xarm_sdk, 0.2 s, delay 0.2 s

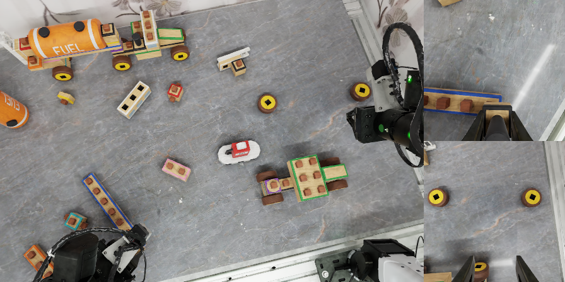R 309 -354 155, 50 -4 -87, -7 -100 0, 47. L 145 190 50, 25 -41 -88, -85 -53 1, 30. Camera 162 7 759, 26 -6 -96, -22 -98 0
right.set_servo_cartesian([309.1, -354.3, 155.3, 179.8, -30.0, -4.1])
right.set_gripper_position(425)
left.set_servo_cartesian([145.3, 190.4, 49.5, 179.5, -28.9, -57.5])
left.set_gripper_position(278)

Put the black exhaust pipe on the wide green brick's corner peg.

right.set_servo_cartesian([309.3, -354.3, 155.5, 179.8, -30.0, -4.1])
right.set_gripper_position(433)
left.set_servo_cartesian([160.6, 122.8, 73.7, 180.2, -29.6, -59.3])
left.set_gripper_position(0)
